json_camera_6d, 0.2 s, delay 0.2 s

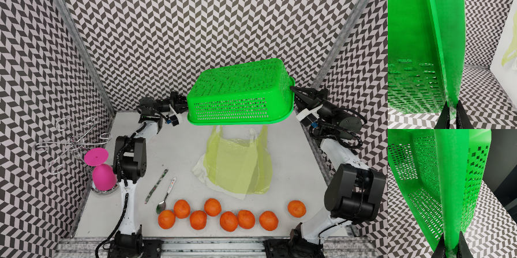R 328 -128 669, -85 -53 6, 28 -54 -79, 11. L -4 -108 842, 99 -7 -8, 11 69 72, 10. Camera 903, -1 -63 -78
{"right": {"position": [0.328, -0.128, 0.669], "rotation": [-0.452, 0.655, -0.605, 0.284, -0.537, -0.794], "gripper": 0.011}, "left": {"position": [-0.004, -0.108, 0.842], "rotation": [-0.001, 0.721, -0.693, 0.108, 0.689, 0.717], "gripper": 0.010}}

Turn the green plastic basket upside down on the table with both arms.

{"right": {"position": [0.329, -0.130, 0.668], "rotation": [-0.457, 0.653, -0.604, 0.292, -0.531, -0.796], "gripper": 0.008}, "left": {"position": [-0.003, -0.110, 0.842], "rotation": [0.002, 0.723, -0.691, 0.111, 0.687, 0.719], "gripper": 0.002}}
